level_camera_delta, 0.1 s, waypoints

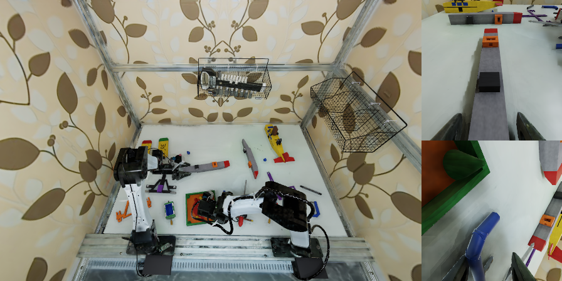R 70 843 332, 23 69 69, 30 -72 63, 42. L -144 847 496, 93 32 16, 16 1 -99, 55. Camera 871, -2 77 64, 100 2 0

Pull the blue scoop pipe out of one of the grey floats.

R500480480498500500502 L480470490499500500501
